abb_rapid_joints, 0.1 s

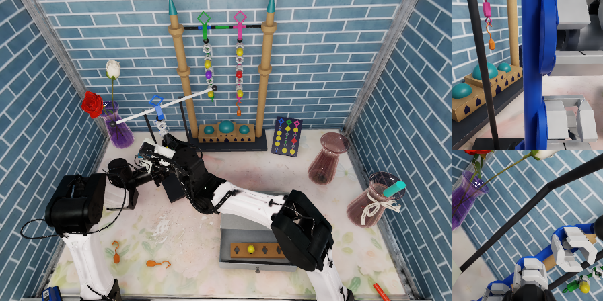R joints 55 119 93 27 24 -47, 418 161 308, 87 50 0, 34 -60 72, 21. L joints 4 121 51 69 63 1, 456 182 145, 50 -87 -1, -87 -50 0, 20. Camera -89 -39 847, 65 3 -76, 1 -100 -3
T_ROB_R: MoveAbsJ [54.7,119.1,92.6,27.0,24.4,-46.7], vmax, fine, tool0;
T_ROB_R: g_MoveTo 21.3;
T_ROB_L: MoveAbsJ [3.7,121.0,51.2,68.6,63.3,1.0], vmax, fine, tool0;
T_ROB_L: g_MoveTo 19.5;

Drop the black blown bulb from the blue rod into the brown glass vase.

T_ROB_R: MoveAbsJ [55.7,117.2,90.5,25.3,27.0,-47.0], vmax, fine, tool0;
T_ROB_R: g_MoveTo 10.5;
T_ROB_L: MoveAbsJ [3.8,121.6,51.9,68.5,64.9,1.6], vmax, fine, tool0;
T_ROB_L: g_MoveTo 10.3;
